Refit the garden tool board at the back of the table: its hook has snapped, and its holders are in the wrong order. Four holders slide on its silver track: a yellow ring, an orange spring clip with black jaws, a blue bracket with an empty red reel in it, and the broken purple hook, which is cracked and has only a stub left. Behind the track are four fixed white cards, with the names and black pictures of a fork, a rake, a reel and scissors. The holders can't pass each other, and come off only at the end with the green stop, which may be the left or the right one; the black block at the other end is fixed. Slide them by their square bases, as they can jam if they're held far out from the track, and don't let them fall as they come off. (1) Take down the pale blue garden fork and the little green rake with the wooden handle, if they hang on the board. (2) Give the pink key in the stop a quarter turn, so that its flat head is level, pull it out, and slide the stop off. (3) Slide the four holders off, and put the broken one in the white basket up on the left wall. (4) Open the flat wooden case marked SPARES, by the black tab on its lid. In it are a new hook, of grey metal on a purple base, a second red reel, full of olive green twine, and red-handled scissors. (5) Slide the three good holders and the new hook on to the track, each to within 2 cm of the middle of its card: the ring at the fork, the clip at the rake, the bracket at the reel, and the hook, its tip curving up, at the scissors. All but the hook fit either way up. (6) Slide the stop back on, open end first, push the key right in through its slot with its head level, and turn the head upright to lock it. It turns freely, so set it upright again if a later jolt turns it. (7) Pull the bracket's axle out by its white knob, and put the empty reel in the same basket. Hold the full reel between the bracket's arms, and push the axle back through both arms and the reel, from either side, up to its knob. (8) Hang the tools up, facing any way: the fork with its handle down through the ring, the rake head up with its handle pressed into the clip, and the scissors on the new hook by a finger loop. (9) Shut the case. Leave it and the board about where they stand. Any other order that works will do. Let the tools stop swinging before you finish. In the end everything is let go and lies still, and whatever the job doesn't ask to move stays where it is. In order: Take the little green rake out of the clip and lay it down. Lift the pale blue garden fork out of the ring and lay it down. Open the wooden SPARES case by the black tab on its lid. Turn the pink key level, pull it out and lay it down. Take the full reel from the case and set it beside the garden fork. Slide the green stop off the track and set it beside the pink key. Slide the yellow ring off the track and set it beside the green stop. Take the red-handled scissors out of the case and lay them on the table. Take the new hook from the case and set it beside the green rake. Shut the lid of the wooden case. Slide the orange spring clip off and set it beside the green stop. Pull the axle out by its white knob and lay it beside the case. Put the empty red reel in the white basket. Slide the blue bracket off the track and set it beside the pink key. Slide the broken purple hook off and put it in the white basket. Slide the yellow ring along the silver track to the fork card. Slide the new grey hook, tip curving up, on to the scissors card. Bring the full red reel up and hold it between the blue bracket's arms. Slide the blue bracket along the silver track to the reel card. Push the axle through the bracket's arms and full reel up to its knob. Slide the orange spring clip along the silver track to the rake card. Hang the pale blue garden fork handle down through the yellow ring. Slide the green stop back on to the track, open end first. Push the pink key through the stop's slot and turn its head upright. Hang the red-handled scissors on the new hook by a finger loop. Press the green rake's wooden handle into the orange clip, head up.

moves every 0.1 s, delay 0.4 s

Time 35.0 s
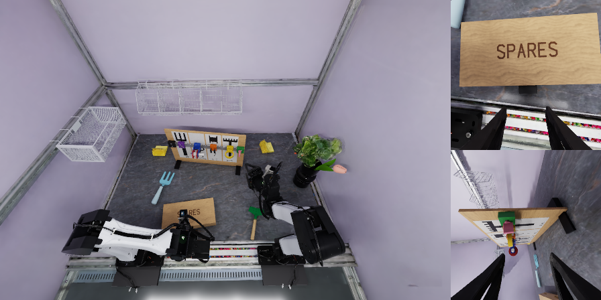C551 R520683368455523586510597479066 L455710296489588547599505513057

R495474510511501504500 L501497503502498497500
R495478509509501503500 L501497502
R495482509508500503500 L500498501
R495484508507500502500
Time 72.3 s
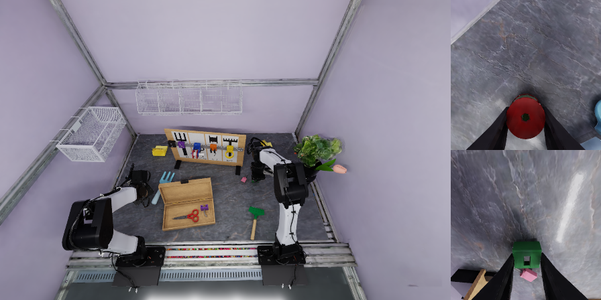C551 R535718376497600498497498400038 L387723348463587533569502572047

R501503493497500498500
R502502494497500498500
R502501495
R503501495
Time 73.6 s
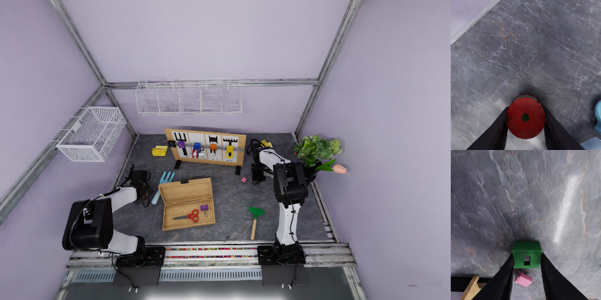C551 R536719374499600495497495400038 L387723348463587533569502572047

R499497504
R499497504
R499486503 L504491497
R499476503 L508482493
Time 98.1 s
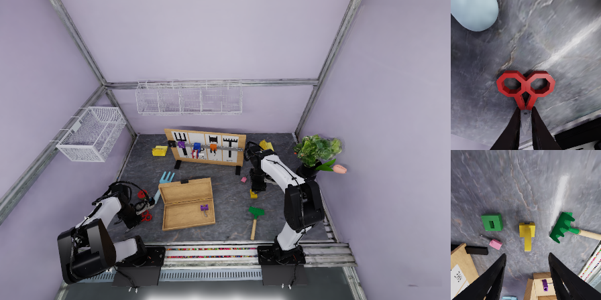C551 R531701354499600495497495400062 L387722314497600502571504430016

hold
R496499498503494497495 L500500501500500499521
R491498496507488494495 L500500501500500499521
R488496495510482492500 L501487501500500499513
R486494496511480491500 L501475501
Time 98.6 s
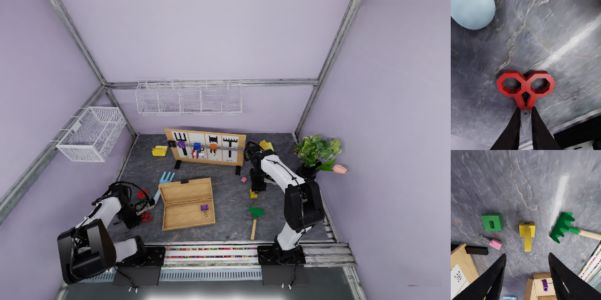C551 R531701354499600495497495400062 L387722313497600501571503430016

R488494499512480490500 L500463503
R489495499512480489500 L500459502
R489496499513480489500 L502472498
R489495500513480489500 L503486494497500499500
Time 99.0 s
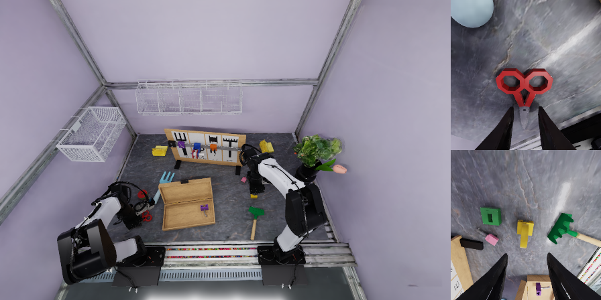C551 R528700350504600500509500400058 L387721313497600501571502430036

R489494501514480489500 L503496494497500498500
R488494501514479489500 L502498497
R487494501514479489500 L500498500
R487493501514480489500 L500498502
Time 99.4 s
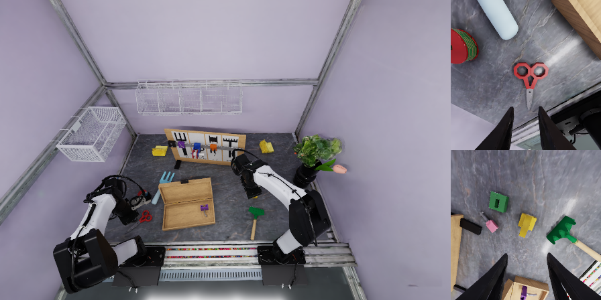C551 R523700346512598513531509405058 L387710315496600503571505430036

R483494500514480489500 L499498502
R480496498514480489500 L499498503
R475498495514480489500 L499498503
R471500493514480490500 L500499502
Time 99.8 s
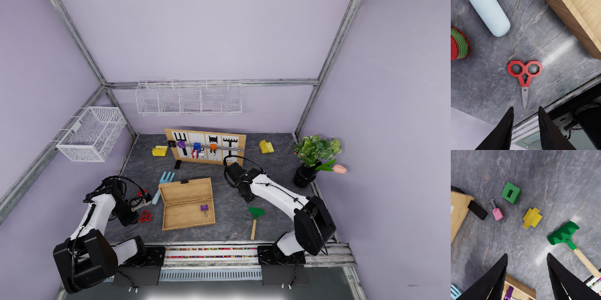C551 R518699342517595528553515416058 L388710313498600501571502430036

R466501492515481490500
R463503491515482491500
R473503496512488493500
R473507495511489493500
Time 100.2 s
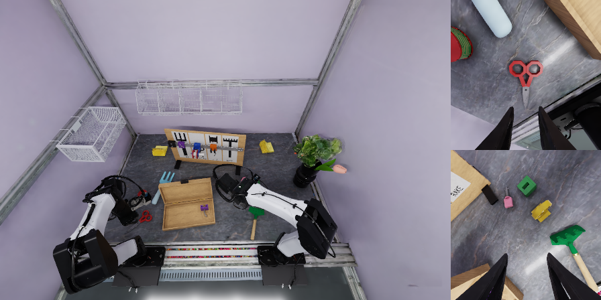C551 R512701337519589542572516433058 L387709313498600501571503430036

R470507492511488492500
R475506494510490493500
R470507490510487493500
R468505491512487493500
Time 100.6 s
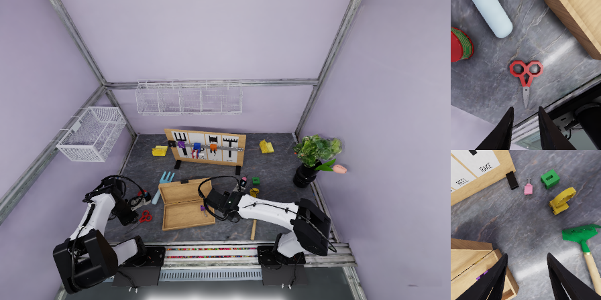C551 R502702331515582555586517451058 L387709314498600502571503430036

R473505494510489493500
R468505491511487493500
R464502491512486494500
R468500494511489496500
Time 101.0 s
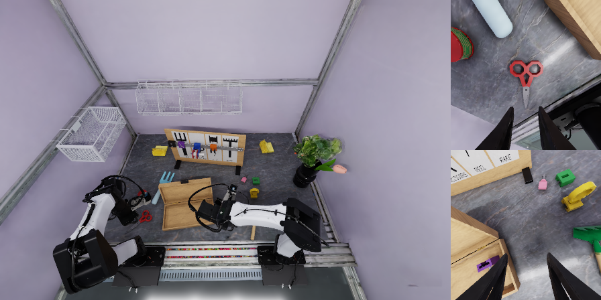C551 R494705327512577563592514465058 L387709314498600502571503430036

R463501490511487496500
R463500492511487496500
R466500493510488496500
R467501494509489496500
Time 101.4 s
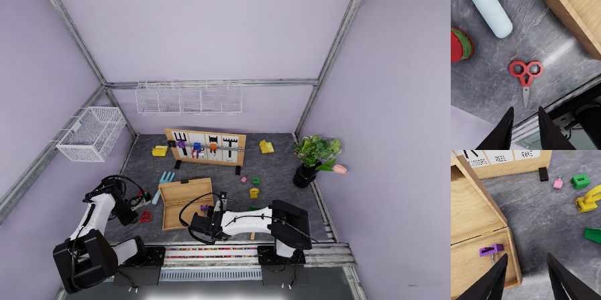C551 R487709321508571570598508480058 L387709314498600502571503430036

R471501497509491497500
R472502499508492497500
R475502498508492498500
R480500500506494499500
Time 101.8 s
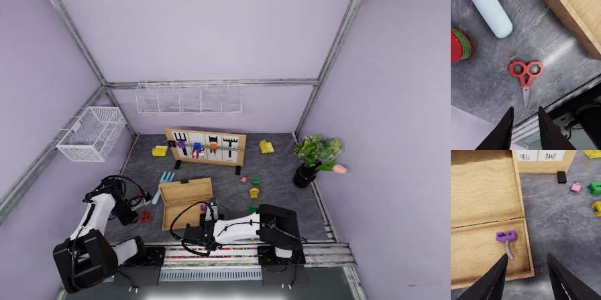C551 R480712317502565576600503495058 L387709314498600501571503430036

R484500503505497500500
R487502506504498501500
R489504508503499501500
R490505510503500501500
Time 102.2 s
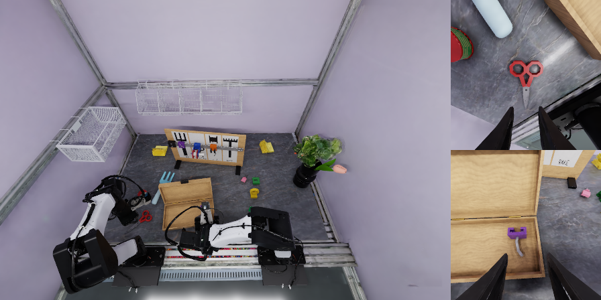C551 R475714316498561579600499503058 L387709314498600501571502430036

R493507510
R495508510
R496506507
R497505505
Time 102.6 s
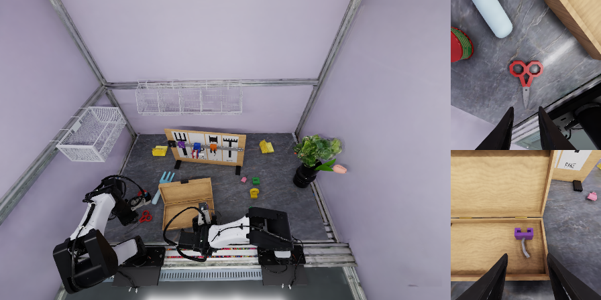C551 R472714317495560580600499507058 L387709314498600501571502430036

R497505503
R498505503
R499505503
R499505503
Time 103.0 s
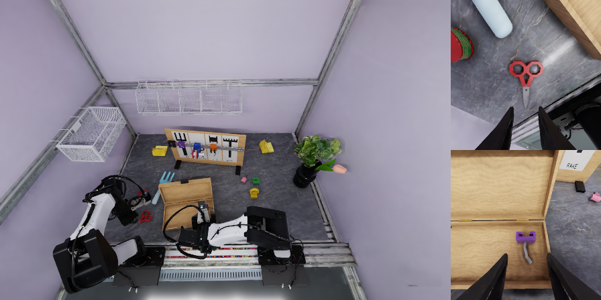C551 R471715318495559580600500507058 L387709314498600501571502430036

R499504503
R499501502
R499499502
R499498501
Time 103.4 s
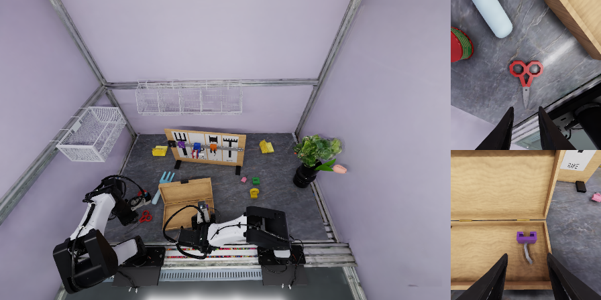C551 R471715319495559581600500507058 L387709314498600501571502430036

hold
hold
hold
R498504507
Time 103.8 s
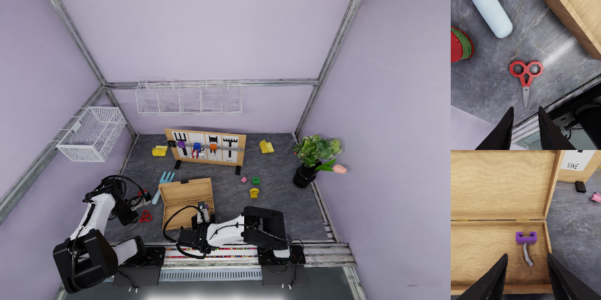C551 R471716319496558581600499506058 L387709314498600501571503430036

R497508512
R497511515
R498509510
R498509506
R498509505
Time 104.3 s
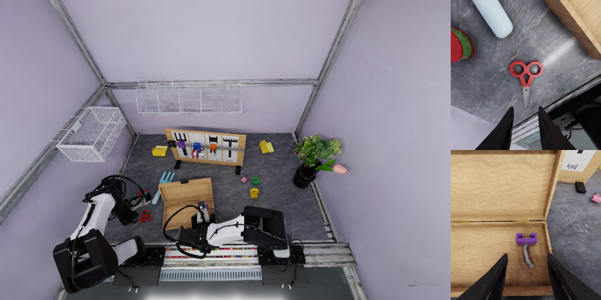C551 R471716320496558582600499506058 L387709314498600502571503430036

R499511505
R500512505
R499512504498498499500
R499512504498498500500
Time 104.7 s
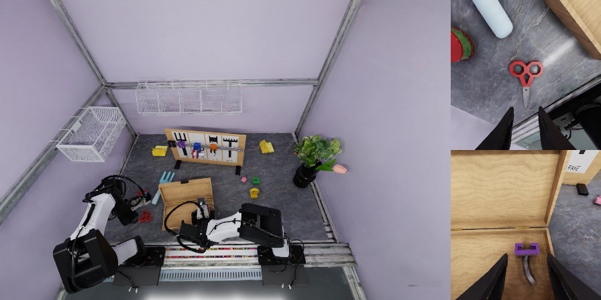C551 R470718325496556582600500505058 L387709314498600502571503430036

R499511502497498500500
R499510500497498500500
R499508498497498500500
R499508496497497500500
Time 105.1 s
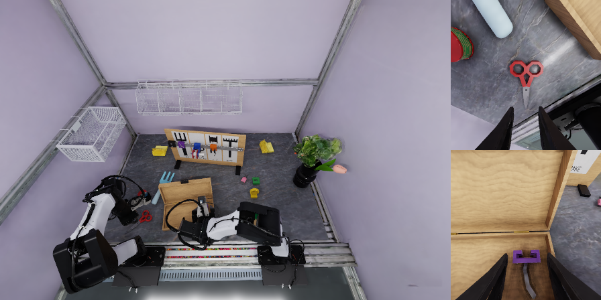C551 R470719328497556583600499504058 L387709314498600502571503430036

R500508496497498500500
R500508496497498500500
R499506497497498500500
R499504498498499500494
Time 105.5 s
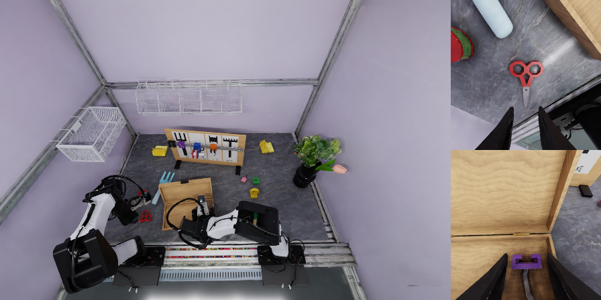C551 R470720329497555583600499504058 L387709314498600502571503430036

R500502498499499500494
R500501499499500500488
R501500500500500500488
R500499500500500500488
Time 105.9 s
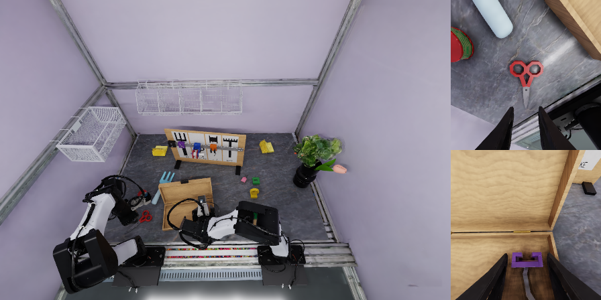C551 R470721328495557582600499506056 L387709314498600502571503430036

R500499500500500500488
R500499500500500500488
R500499500500500500488
R500499500500500500494
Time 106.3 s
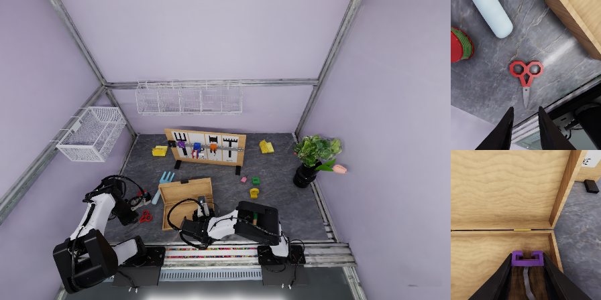C551 R470722328495558581600499507040 L387709314498600502571503430036

R500499500500500500494
R500499500500500500494
R500499500500500500504
hold
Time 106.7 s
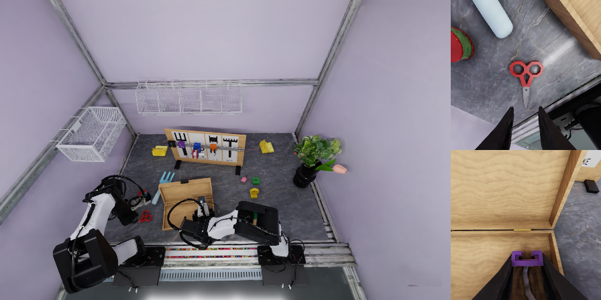C551 R470722328495558581600499507037 L387709314498600502571503430036

hold
R500488500
R500476500
R500453500
R497431501
R500440497494502504500
R508462493487504502500
R518492489479505499500
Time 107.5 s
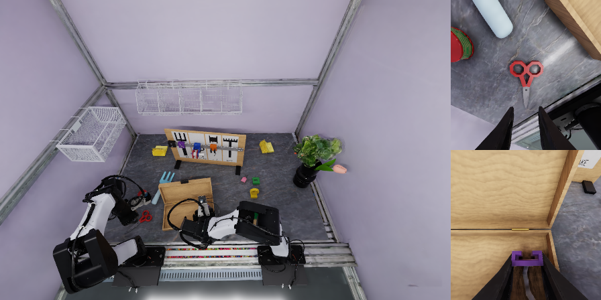C551 R471721328496559581600497507038 L387709314498600502571503430036

R522507486474506498500
R521507484472506500500
R516501482472506503500
R513497481472506505500
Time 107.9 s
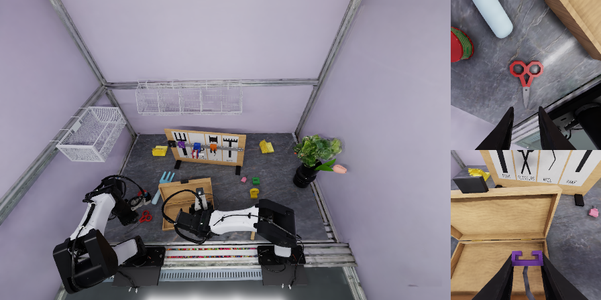C551 R469703327494563578600502505038 L387709314498600502571503430036

R513497480472507505500
R513498480472507505500
R513499479472506505500
R512498479472506505500
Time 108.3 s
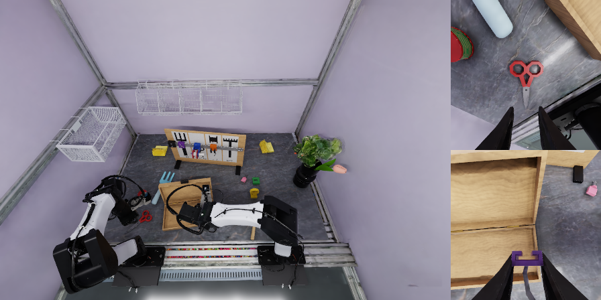C551 R476706323501581559600499499038 L387709314498600502571503430036

R511497478472506505500
R510495478472506505500
R511495477472506505500
R515497474472506505500
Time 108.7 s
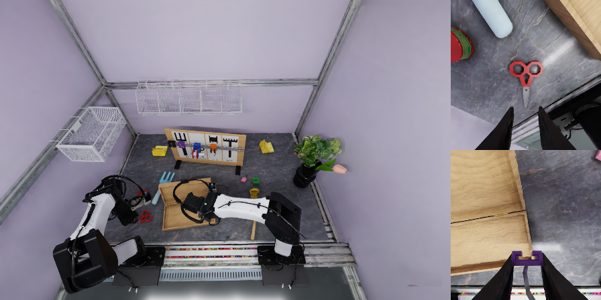C551 R480707319503594535600500491038 L387709314498600501571503430036

R518499471472505505500
R524501466472504505500
R531504461472504504500
R524501467479502503500
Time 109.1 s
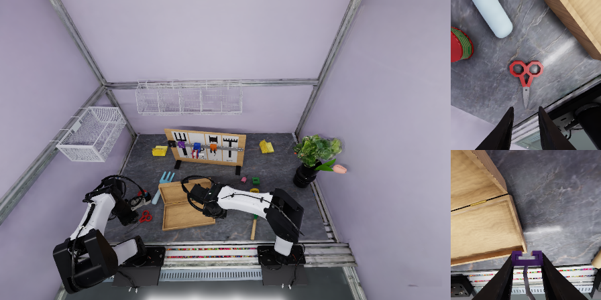C551 R484707315503599511599499484038 L387709314498600501571503430036

R523501467480502503500
R522501469481502504500
R525502468481502503500
R520506475485502503500
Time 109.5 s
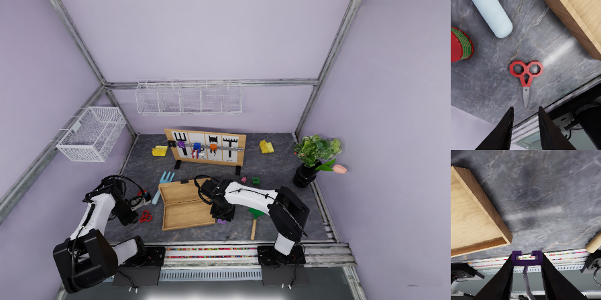C551 R492708308499598482597497476038 L387709314498600501571503430036

R512508481489500503500
R506509485492500503500
R502508490494500504500
R500507493496500503500
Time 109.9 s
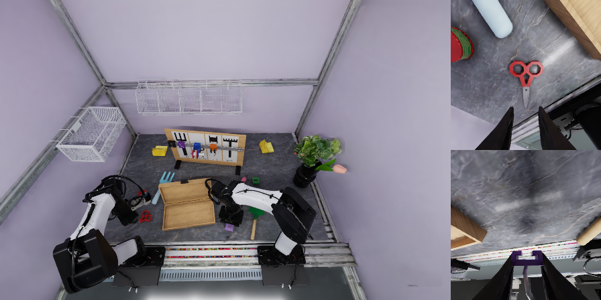C551 R500710301497594466596493473038 L387709314498600501571503430036

R500507495497500502500
R499507496497500502500
R500509496497500501500
R500510496497500501500
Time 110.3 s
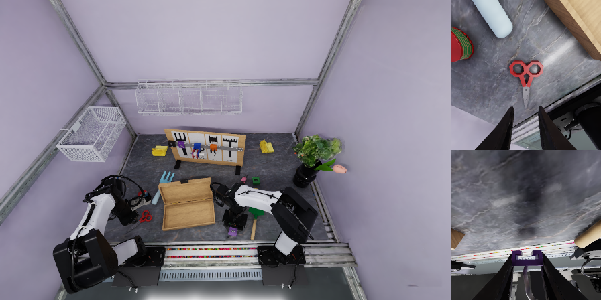C551 R503713297496591460596492473038 L387709314498600501571503430036

R500509496
R500506496
R500503496
R500501496
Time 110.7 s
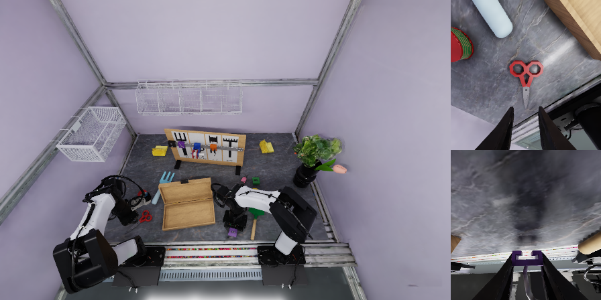C551 R503715297495591459596494473038 L387709314498600501571503430036

R501501496497500500500
R502501495497500499500
R502500496
R502500496
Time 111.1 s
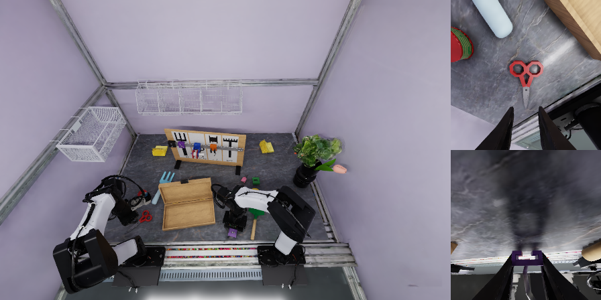C551 R503717297494591460596494473038 L387709314498600501571503430036

R502499497
R502500497
R502500498
R502500498
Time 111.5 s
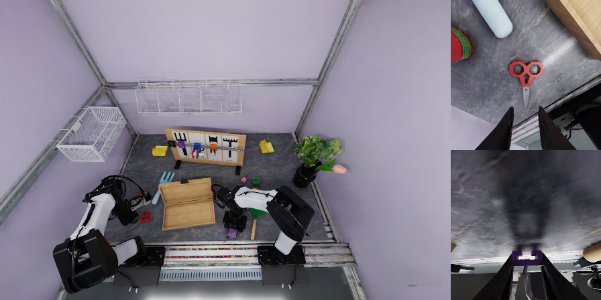C551 R503717297494591459596494473038 L387709314498600501571503430036

hold
hold
hold
hold
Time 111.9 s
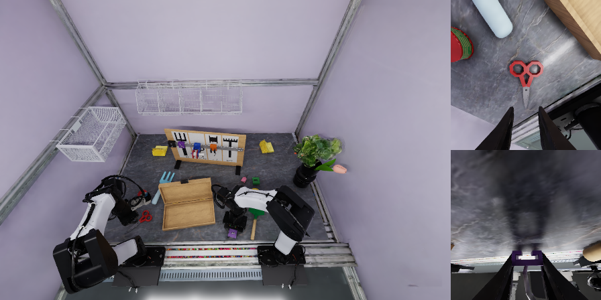C551 R503717296494590458596494473038 L387709314498600501571503430036

hold
R500500501500500500517 L509494504502497500520
R499500501500500501517 L518488509504493499520
R501485507500500501512 L535476517508487498511
R503471513 L546465523512480496500
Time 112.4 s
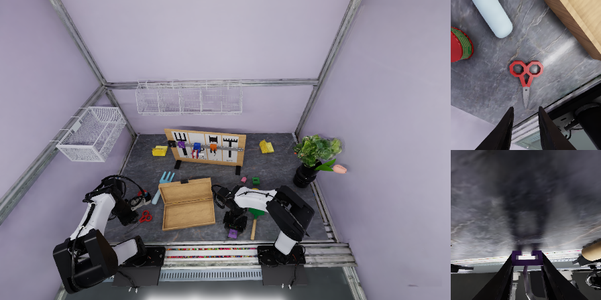C551 R503717296495590457596493474038 L387709314498600501571503430036

R503457520 L553456529514474495500
R502449523 L554454529515469493500
R504462514 L547461525512469493500
R506478505 L538466521511470494500
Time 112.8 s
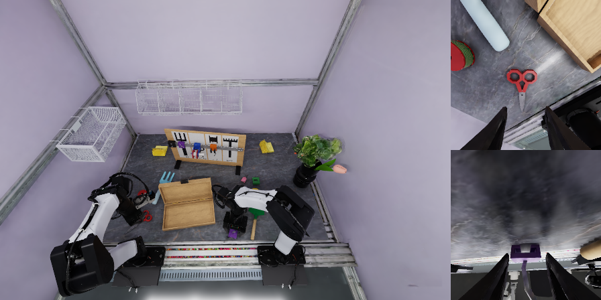C551 R504716296495590456596492473054 L395707316498600504573505432056

R507490498 L531470521510471495500
R503493500 L517478517507477497500
R501494503 L518478519509478498500
R499495504503499501500 L521476522510478498500
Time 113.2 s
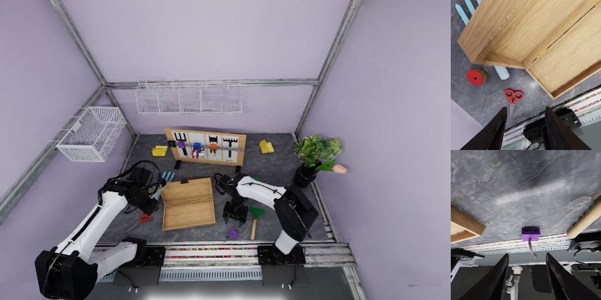C551 R503704303492590457596495472054 L414695324502598518584508446056

R498495505503500501500 L525474524512480498500
R498495505503500501500 L526473528514478497500
R498497503 L526473531515476497500
L521475529514478497500
